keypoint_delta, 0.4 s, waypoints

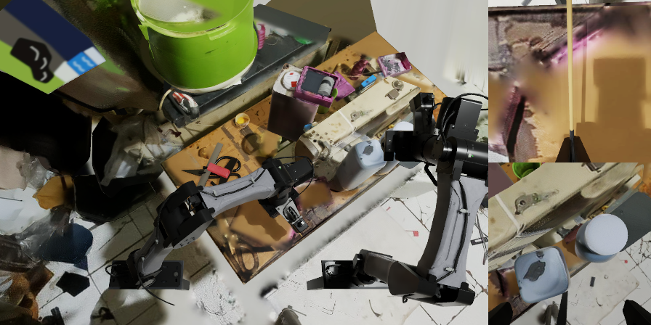R 385 741 352, 0 86 51, 100 0 -1, 92. L 113 1011 262, 16 98 -11, -81 7 -59, 3. Camera 1054, 0 93 38, 100 -1 0

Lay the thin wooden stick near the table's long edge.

R500500500 L498521511493499501486501495
